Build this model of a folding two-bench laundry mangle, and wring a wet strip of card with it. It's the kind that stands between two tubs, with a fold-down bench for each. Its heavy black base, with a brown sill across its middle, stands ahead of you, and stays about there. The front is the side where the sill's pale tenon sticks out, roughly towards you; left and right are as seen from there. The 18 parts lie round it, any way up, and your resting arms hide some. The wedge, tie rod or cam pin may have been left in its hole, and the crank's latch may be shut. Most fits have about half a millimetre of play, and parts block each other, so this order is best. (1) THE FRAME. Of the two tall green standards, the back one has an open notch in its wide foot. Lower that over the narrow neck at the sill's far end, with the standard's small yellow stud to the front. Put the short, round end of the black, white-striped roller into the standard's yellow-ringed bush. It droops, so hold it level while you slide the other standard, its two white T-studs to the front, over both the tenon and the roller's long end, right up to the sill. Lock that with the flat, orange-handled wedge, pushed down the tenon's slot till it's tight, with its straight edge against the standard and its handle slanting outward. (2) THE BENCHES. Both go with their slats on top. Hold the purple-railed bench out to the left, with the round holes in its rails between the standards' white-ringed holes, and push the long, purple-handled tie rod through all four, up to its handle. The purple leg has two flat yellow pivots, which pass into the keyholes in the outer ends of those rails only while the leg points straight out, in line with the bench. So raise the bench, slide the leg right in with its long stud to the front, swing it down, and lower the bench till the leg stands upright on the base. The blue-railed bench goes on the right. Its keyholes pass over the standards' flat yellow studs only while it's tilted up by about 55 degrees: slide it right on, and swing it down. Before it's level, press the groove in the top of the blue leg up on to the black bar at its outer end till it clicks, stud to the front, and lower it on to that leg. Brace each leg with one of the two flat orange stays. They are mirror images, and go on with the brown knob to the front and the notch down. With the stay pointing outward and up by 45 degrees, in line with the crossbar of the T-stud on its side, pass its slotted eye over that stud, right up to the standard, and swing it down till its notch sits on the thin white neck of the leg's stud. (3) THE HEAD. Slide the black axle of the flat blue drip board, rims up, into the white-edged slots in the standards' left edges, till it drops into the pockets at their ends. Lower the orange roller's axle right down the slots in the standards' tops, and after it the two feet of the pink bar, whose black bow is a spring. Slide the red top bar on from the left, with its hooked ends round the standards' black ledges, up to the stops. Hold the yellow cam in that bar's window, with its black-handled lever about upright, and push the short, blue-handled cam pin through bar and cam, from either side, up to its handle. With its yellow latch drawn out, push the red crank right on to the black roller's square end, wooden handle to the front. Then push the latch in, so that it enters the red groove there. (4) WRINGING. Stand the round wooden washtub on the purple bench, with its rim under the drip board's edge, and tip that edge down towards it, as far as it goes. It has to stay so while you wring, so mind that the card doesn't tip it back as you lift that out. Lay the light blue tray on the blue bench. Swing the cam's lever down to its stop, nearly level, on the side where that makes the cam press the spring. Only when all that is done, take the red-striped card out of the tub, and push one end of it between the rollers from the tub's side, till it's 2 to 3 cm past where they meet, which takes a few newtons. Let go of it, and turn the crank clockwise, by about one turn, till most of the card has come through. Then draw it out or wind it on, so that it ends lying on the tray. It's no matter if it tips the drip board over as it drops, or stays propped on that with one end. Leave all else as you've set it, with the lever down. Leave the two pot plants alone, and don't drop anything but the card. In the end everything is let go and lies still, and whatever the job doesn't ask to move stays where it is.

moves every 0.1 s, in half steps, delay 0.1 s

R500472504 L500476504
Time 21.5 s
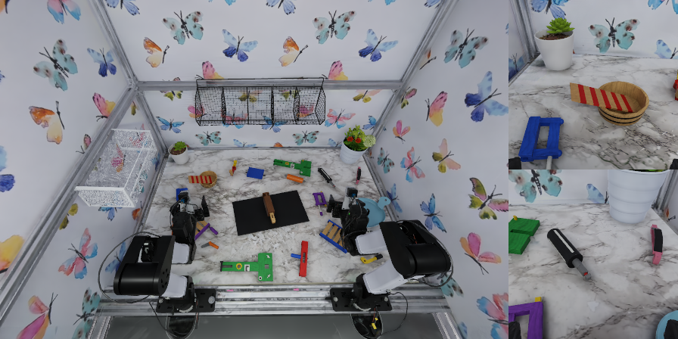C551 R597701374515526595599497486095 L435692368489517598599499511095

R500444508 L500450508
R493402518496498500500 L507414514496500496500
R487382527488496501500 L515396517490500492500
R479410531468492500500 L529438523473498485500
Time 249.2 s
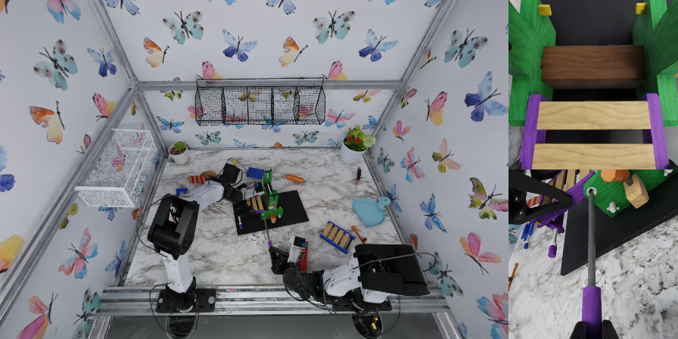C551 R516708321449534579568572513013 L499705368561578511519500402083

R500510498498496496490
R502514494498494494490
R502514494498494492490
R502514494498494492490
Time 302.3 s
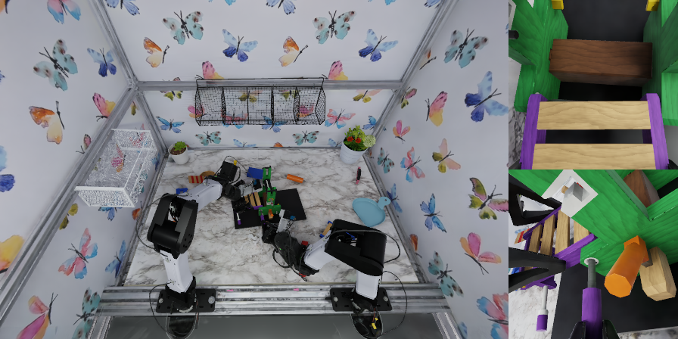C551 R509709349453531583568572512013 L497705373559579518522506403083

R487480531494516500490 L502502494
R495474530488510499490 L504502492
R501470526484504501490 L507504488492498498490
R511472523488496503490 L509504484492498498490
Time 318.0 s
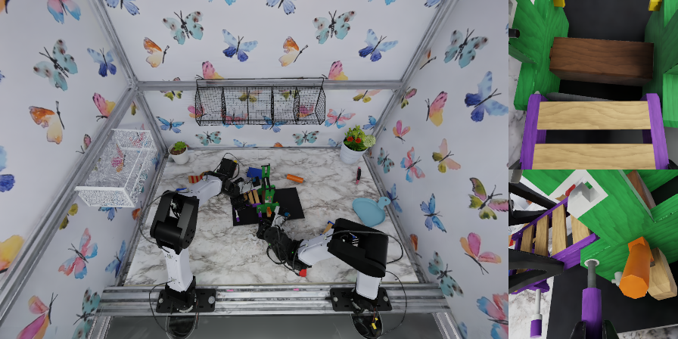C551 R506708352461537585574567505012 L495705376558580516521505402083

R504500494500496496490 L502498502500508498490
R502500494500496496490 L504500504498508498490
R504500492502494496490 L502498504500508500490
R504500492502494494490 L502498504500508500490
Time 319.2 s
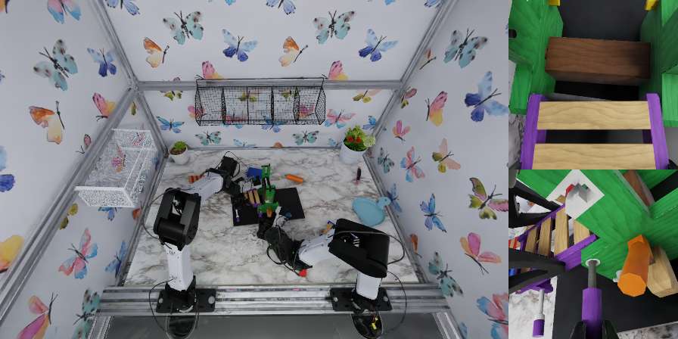C551 R507708352461537584571570503012 L496705376558580511519500402083

R502504490505490486490 L500496506506512498490
R502504490505490486490 L500496506506510498490
R502504490505490486490 L500496506506510498490
R502504490505490486490 L500496506506510498490
R502504490505490486490 L500496506506510498490
R502504490505490486490 L500496506506510498490
R502504490505490486490 L500496506506510498490
R489510483498488492490 L500498504504506500490
R475514477492486500490 L500500500500500500490
R469518471492482498490
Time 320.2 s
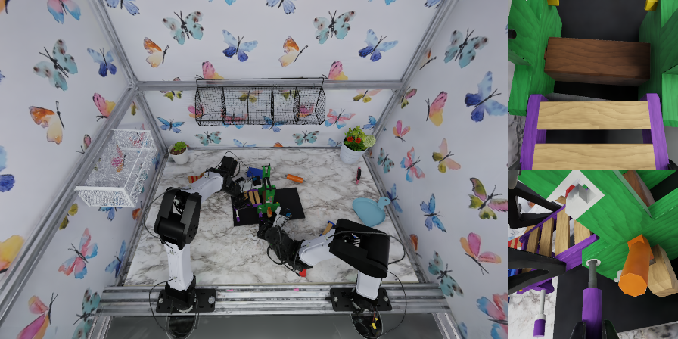C551 R507708351461536584571571502012 L496705376559580510518499402083

R466524464494478496490
R468524464494476494490
R470524463494474494490
R474520465494474494490
R476518465492476494490
R478516467492478494490
R480514467492482494490
R482514467492484494490
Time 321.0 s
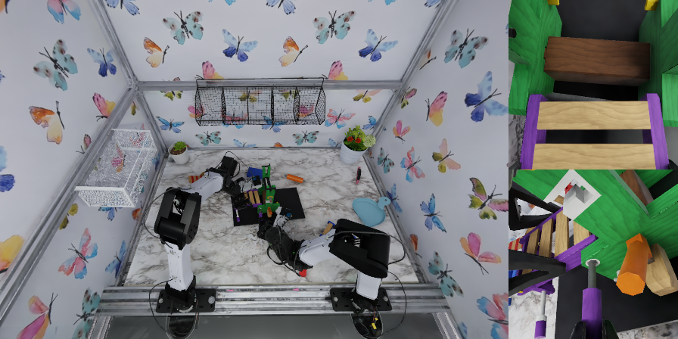C551 R507708351461537584570572501012 L496705376559580510519498402083

R481514469492486494490
R481514471496488494490
R481514473498490494490
R483514473500490494490
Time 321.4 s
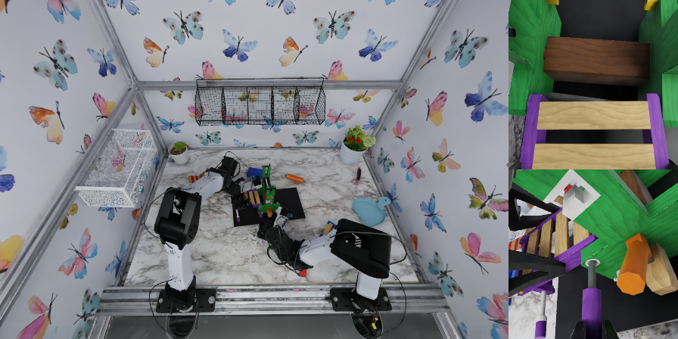C551 R507708351461537584570572501012 L496705375559580509519498402083

R485514475502488494490 L498500504
R485514475502486494490 L498498504
R487514477502484494490 L498498504
R487512477500484494490 L498498506
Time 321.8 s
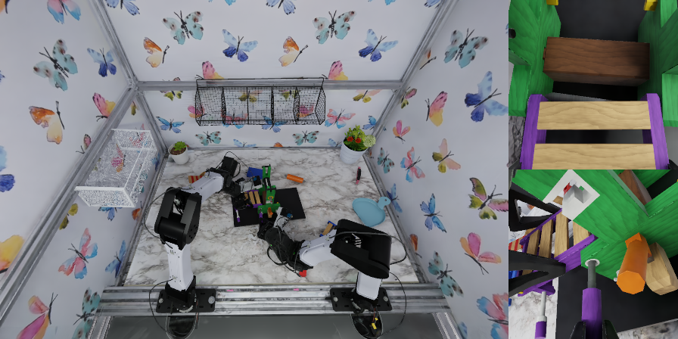C551 R507708351461537585569572500012 L497705375559580509519497402083

R487510479498484492490 L496498506
R487510479496486492490 L496498506
R487510479496486492490 L496498506
R487508479496488492490 L496498506
R485508479496490492490 L496498506
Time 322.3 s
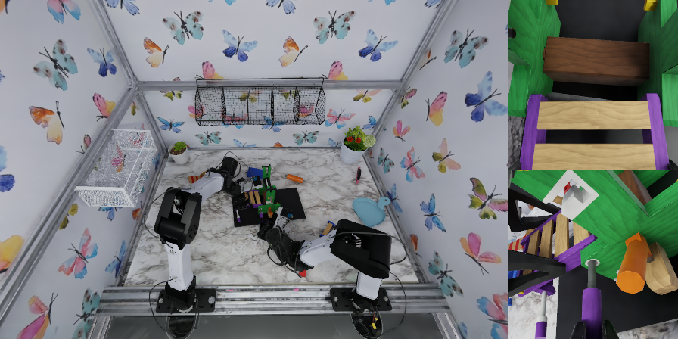C551 R507708351461537585569572500012 L497706375559580509519497402083

R485510481498490492490 L496498506
R487510481500490492490 L496498506
R487510481500490492490 L496498506
R487510481500488492490 L496498506
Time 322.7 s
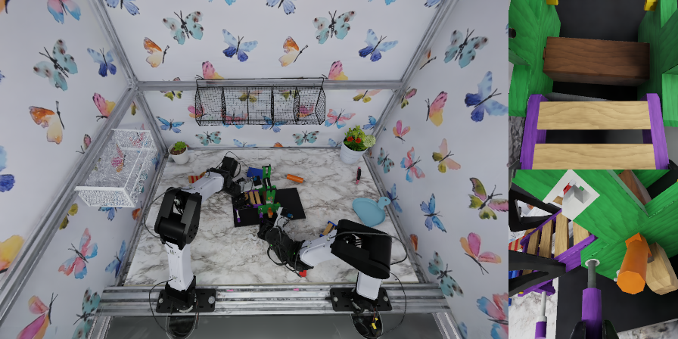C551 R507708351461537585570572500013 L497706375559580509519497402083

R491508486500492494490 L496498506
R492504490502494494490 L498498506
R494502494502496494490 L498498506
R494502494502494494490 L498498504
R494502492502494494490 L498498504
R494502492502494494490 L498498504
R494502492502494494490 L498498504
R494502492502494494490 L498498504
R494502492502494494490 L498498504
R494502492502494494490 L498498504
R494502492502494494490 L498498504
R492504494502494494490 L502502490496502498490
R490506496502492494490 L505504478490502498490
R488506495502492494490 L507508470486504497490
R488506495502492494490 L507508470486502497490
R486506495502490494490 L508510462482504497490
R486506497500490494490 L510512456480504497490
R484508497500490494490 L512512453476504497490
R484508497500490494490 L513514447474504497490
R482508497500488494490 L515516441470504495490
R482508499500488494490 L515518435468504494490
R482508499500488494490 L515518435468504494490
R482508497500488494490 L515518435468504494490
R482508497500488494490 L515518435468504494490
R482508497500488494490 L515518435468504494490
R482508499500488494490 L513518437468504494490
R482508499500488494490 L511516438470504497490
R482508497500488494490 L513514443472504497490
R482508497500488494490 L511514442472504497490
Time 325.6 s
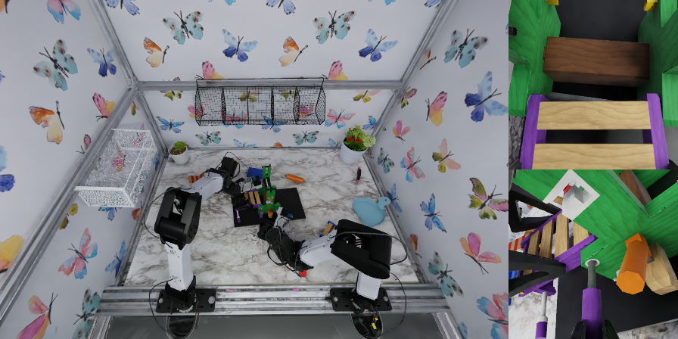C551 R507708351461537584570572500013 L497706375560579509519496402083

R482508497500488496490 L511514442472504499490
R490504502500494496514 L508510456480502499490
R496502504502498496508 L506506468486500499490
R500500504502500496506 L505506474488500499490
R498502504502496496500 L503502480492500502490
R494502504500494494500 L501502484494498502490
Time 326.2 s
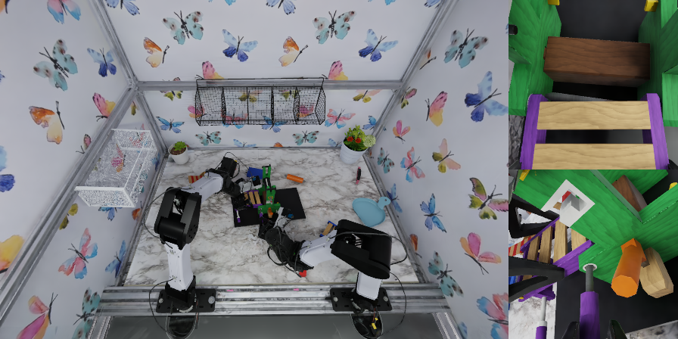C551 R508707351464536586570572499021 L497706375561579509519496402083

R492506502500490494500 L500500490498498502490
R492508502500490492500 L498498494500498504490
R492508502500490492500 L498496500504496504490
R492508502500490492500 L498496500502496504490
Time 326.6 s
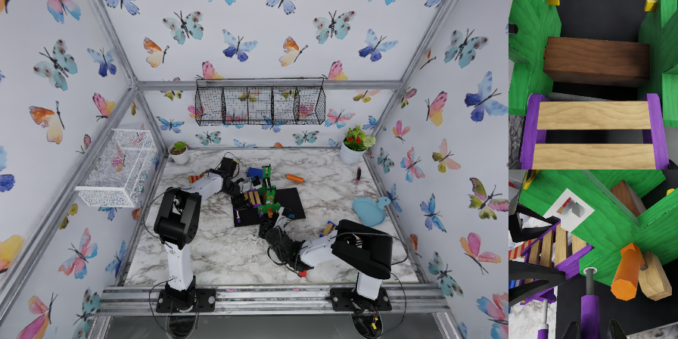C551 R509707351465536587570572499021 L497706375561579509519496402083

R490508500500490492500 L498496500504494504490
R490510498500488492500 L496496500504494506490
R492508500502490492500 L496496500504492506490
R496508502502494494500 L496496500504490506490
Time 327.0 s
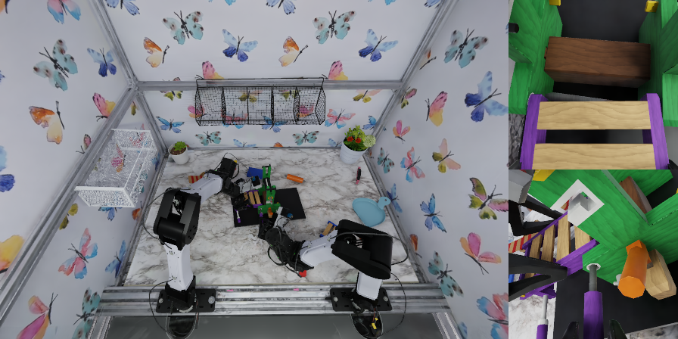C551 R508707351462536585572569503021 L496706375561578510520497402083

R500510502502496494500 L496494500504490506490
R500510500502496494500 L496494500506490508490
R500510500502496494500 L496494500504492508490
R500510500502498494500 L496494500504492508490
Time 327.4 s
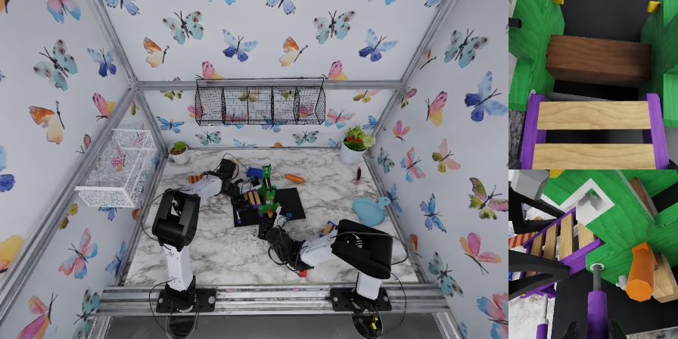C551 R508707351461536585574567506021 L496706375562578512523497403083

R500510500 L496494500504494508490
R500510500 L496494500504494508490
R500510500 L496494500504494508490
R500510500 L498494500504496510490
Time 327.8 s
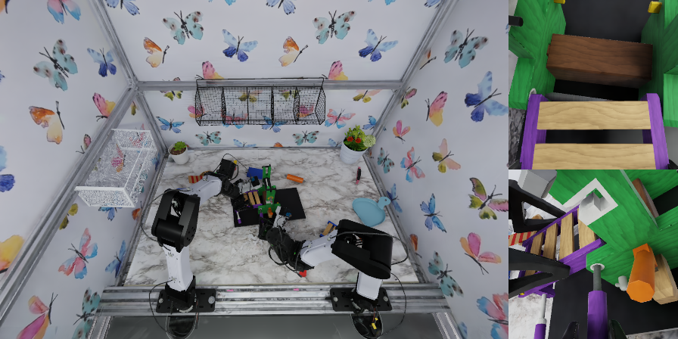C551 R508707351461536585575565507021 L496706375562578512523497403083

R500510500 L496494502504496510490
R500508500 L498494502504496510490
R502506500 L498494502504496510490
L498494502504496510490
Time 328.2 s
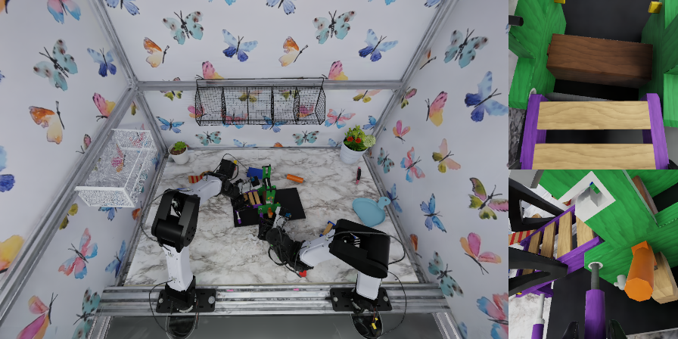C551 R508708351461536585575565507021 L496706375562578512524497403083

L498494502504496510490
L498494502504496510490
R500500498 L498496500502498504490
R498500496 L498498500500500500490
R496500496500500500480
R498500498500500500480
R498498500500500502488
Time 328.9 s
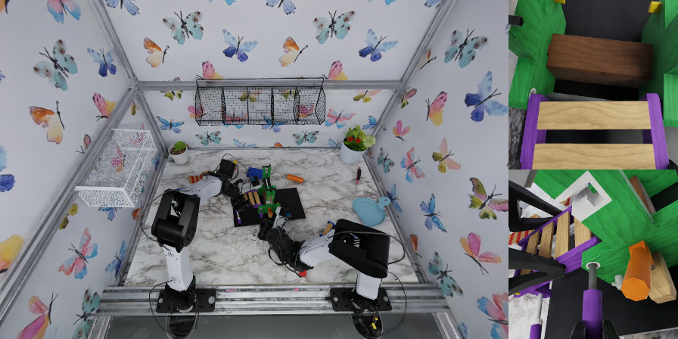C551 R508708351462536585576565507013 L496706375562578513524497403083

R498498500500500502489
R498498500500500502489
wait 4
R496502496500498500490
R494506492498498498490
R495508488500498498490
R493508484502496498490
R495510482502494498490
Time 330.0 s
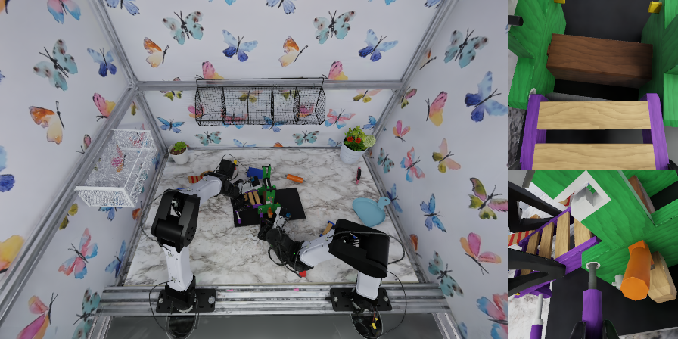C551 R508708351462535585575566506013 L496706375562578512523497403083

R497508480502490498490
R499506478500488496490
R499506478498488494490
R499504476496490492490
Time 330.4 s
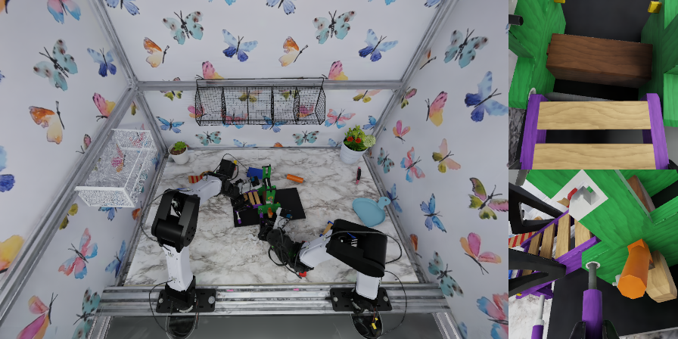C551 R508708351461534586574567507013 L496706375562578512524497403083

R499504474494492492490
R499504474494494492490
R497504474494496492490
R495506474496496492490
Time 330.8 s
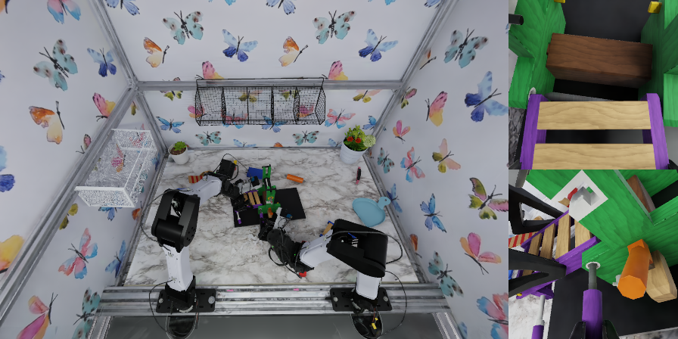C551 R508708351461534585573568507013 L496706374562578512524496403083

R495508474498498492490
R495508474502496492490
R497510476504494492490
R497508476502492492490
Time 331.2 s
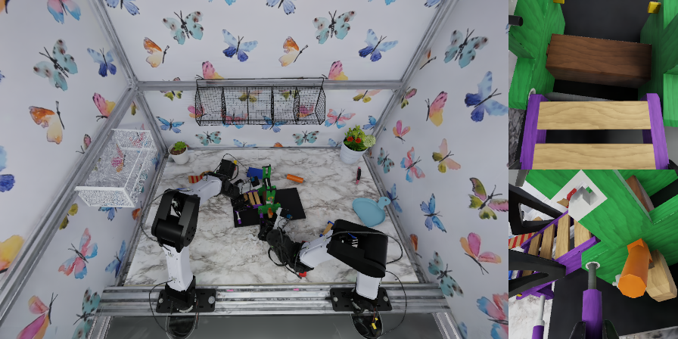C551 R508708351461534586573568506013 L496706374562577512523496403083

R499508476502488492490
R499506476500488490490
R499506476498486490490
R499506476497488488490
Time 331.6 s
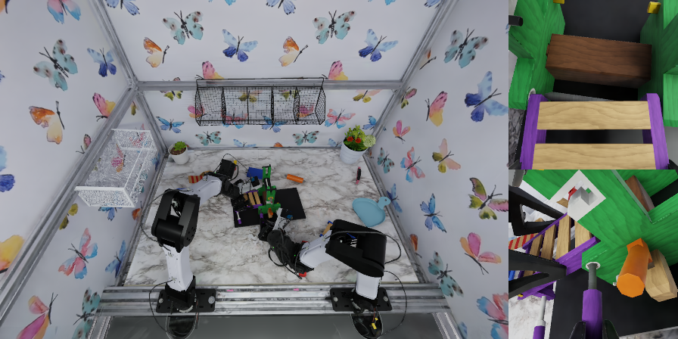C551 R508708351461533586572569507013 L496706374562577512524496403083

R499504476495490488490
R499504476495492488490
R497506476497494488490
R497506478499494488490
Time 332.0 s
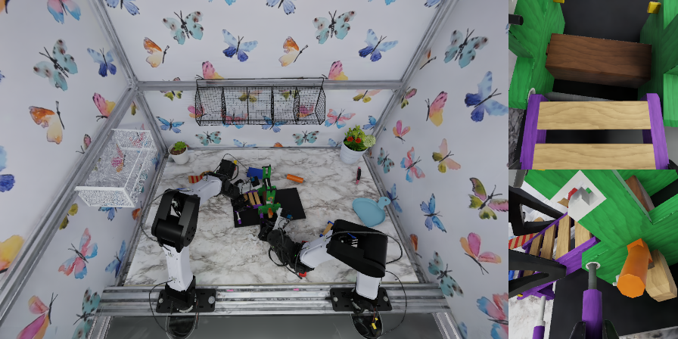C551 R508708351461533586573568507013 L496706374562578512524496403083

R495508476498492490490
R499504480500494490490 L500498502
R501502486500496490490
R501500484500496492490 L500498502
R501502484500496492490 L498498504
R501502484500496490490 L498498504
R501502484500496490490
R501502484500496490490
R501502484500496490490
R501502484500496492490
R501502484500496492490
R498500490500500494490 L500498500502496500490
R496500496500506496490 L498500498500492500490
R494498502500510500490 L496500496500488500490
R494498502500510500490 L496502498500488500490
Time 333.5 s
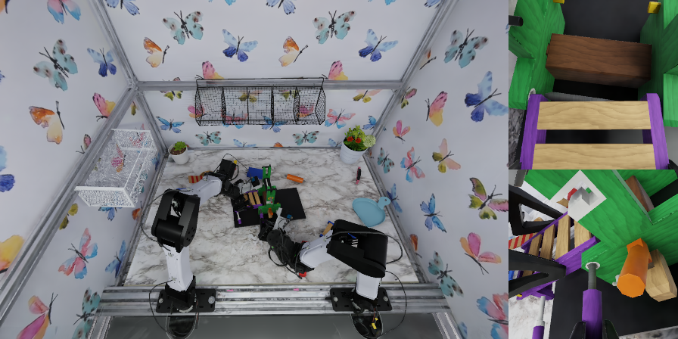C551 R508708351461534586573568506013 L496706374562578512524496403083

R496498502500506500490 L496502496496488498490
R496498502 L498502496494488498490
R496496502 L498502496494488496490
R496496502 L498502496494488496490
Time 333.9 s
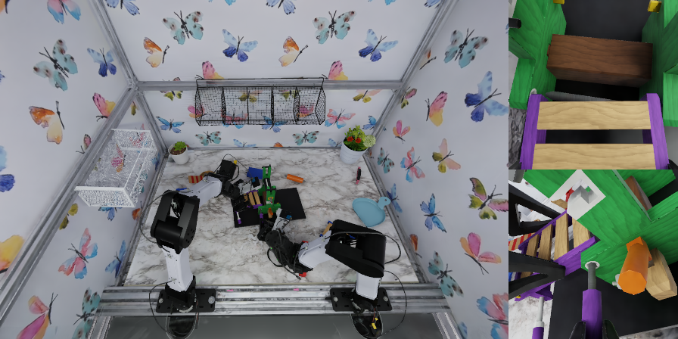C551 R508708351463533587573568505013 L496706374561578514524499403083

R496496502 L500502496492490498490
R498498502 L500502496492492498490
R498498500 L500502496492492498490
L500502496492492498490
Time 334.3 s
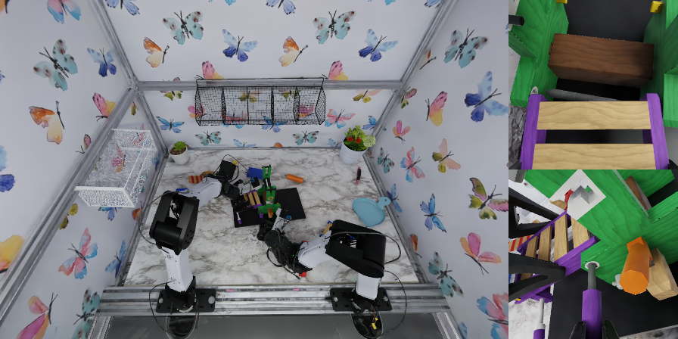C551 R508708351464534587573568504013 L496706374561578515525499403083

L500502496494494498490
L500502496494494498490
L500502498496496498490
hold
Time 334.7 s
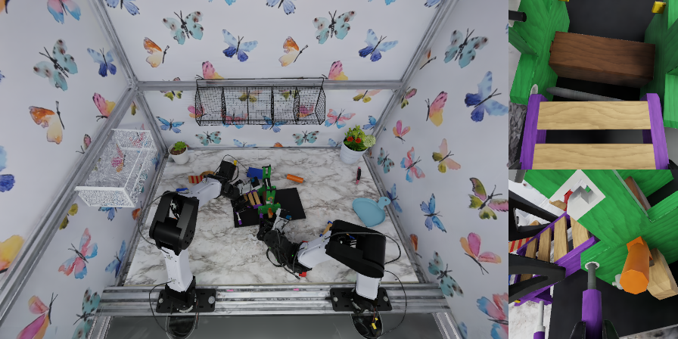C551 R507708351464534587573568504013 L496706374561578516527498404083

hold
hold
R496502494500498504490 L502500500500502500490
R494504490498496506490 L502500502502504500490
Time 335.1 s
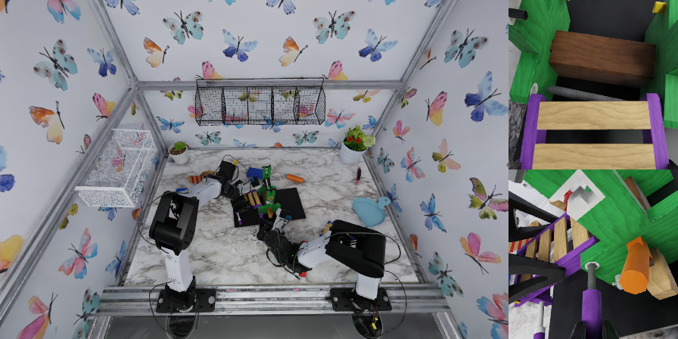C551 R507708351464534587573568504013 L496706374561578516528497404083

R495506488498494506490
R495506488498494504490
R495506488498494502490
R497506488498492498490
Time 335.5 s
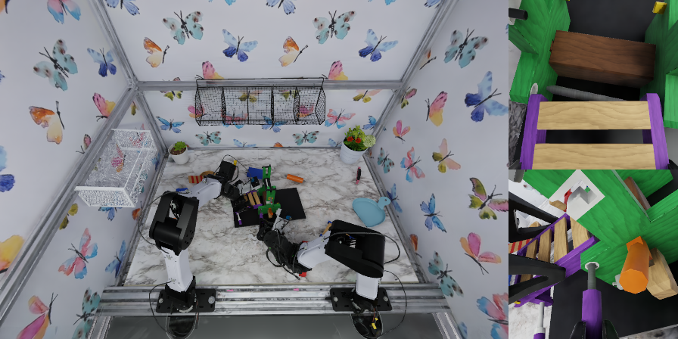C551 R507708351465533587573568503013 L496706374561578516528497404083

R497506488498492492490
R497506486498492490490
R497506486498492490490
R497506486498492494490
R497506486498492498490
R497506484498492504490
R497506484498492508490 L502498502
R497506484498490506490 L502498502502506500490
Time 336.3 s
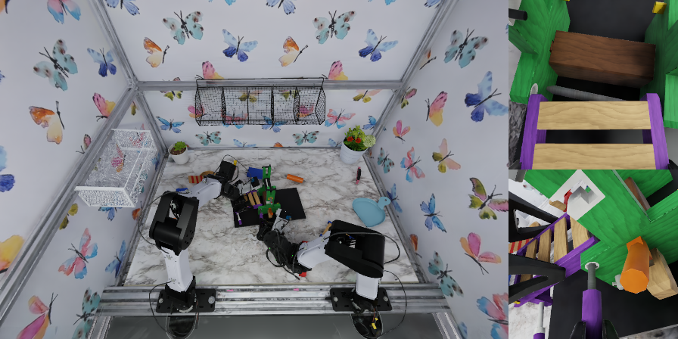C551 R507708351465533587573568503013 L496706374561578516528497404083

R497506482498490504490
R497506482498490496490
R499506480498490490490
R499506480498490490490
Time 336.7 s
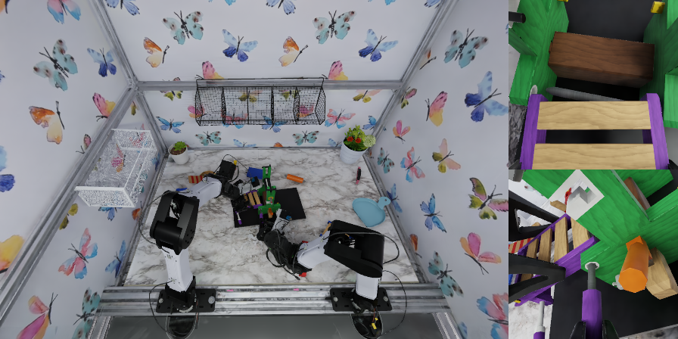C551 R507708351465533588573569504013 L496706374561578515526498404083

R499506478499490488490 L500500502
R501504482500492494490
R505500486500494500490
R505500486500494502490
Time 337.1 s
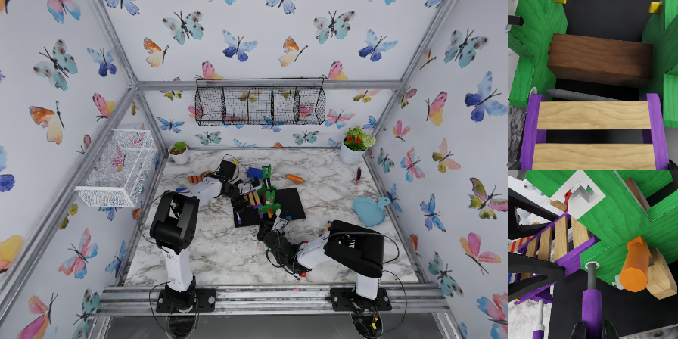C551 R508708351465533588573568504013 L496706374561578515525499403083

R505500486500494502490
R503500486500494502490
R505500486500494502490
R505500486500494502490
R503500486500494502490
R503500486500494500490
R505502486500494500490
R505500486500494502490 L500500502
R505500486500494502490
R505500486500492500490
R505500486500492500490
R505500486500492500490
R505500486500492500490 L500500502500502500490
R505500486500492500490
R505500486500492500490
R505500486500492500490 L502498502
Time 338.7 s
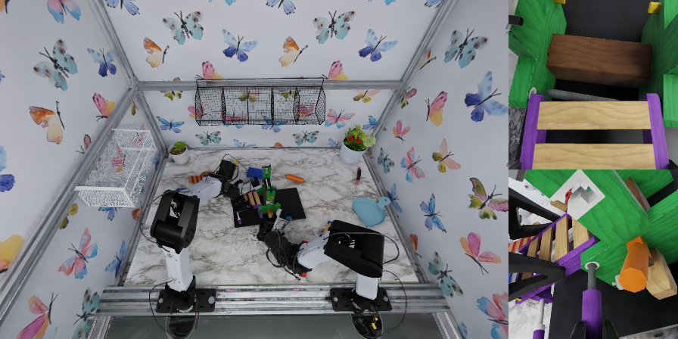C551 R508708351464533588573568504013 L496706374562577514524497403083

R507500486500490500490
R507500486500490500490
R507500484500490500490
R505500484500492498490
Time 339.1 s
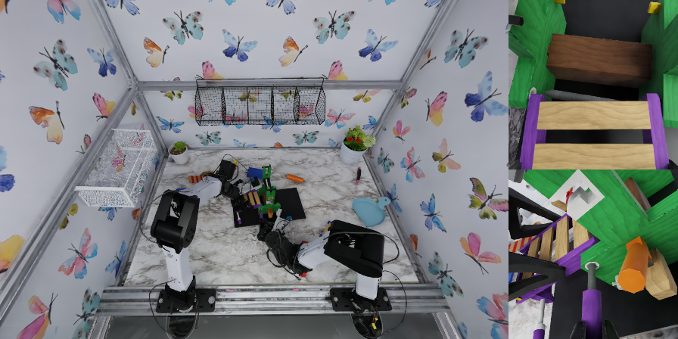C551 R508708351464532587573568505013 L496706374562578513524497403083

R505500486500492498490
R505500486500492498490
R505500486500492498490
R505500486500492498490
R505500484500492498490
R505500486500492498490
R505500486500492498490
R505500484500492498490
R505500484500492498490 L500500502
R507502484500490498490 L500500502502502500490
R507502484500490498490
R505502484500490498490 L502500502
R505502484500490498490 L500502502
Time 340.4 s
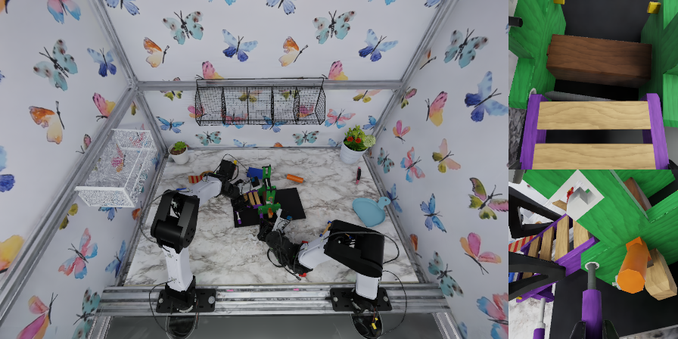C551 R508708351463532587572569505013 L496706374562578513524498403083

R505502484500490498490
R507502484500490498490
R507502484500490498490 L502502502
R507502484500490498490 L502502502500502500490
